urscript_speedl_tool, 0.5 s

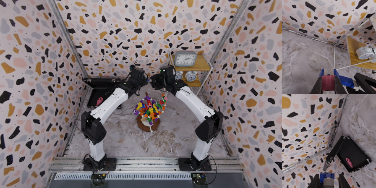R 82 568 596, -48 52 71, 14 84 -52, 26. L 20 563 594, 27 50 82, 86 -52 3, 19. Camera 879, 2 77 64, 100 -2 0

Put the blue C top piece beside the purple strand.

speedl(in_tool([0.004, 0.012, -0.063, -0.01, 0.03, 0.00]), a=5) # right
rq_move(180) # right
speedl(in_tool([0.001, 0.003, 0.000, -0.01, 0.00, 0.00]), a=5) # left
rq_move(255) # left
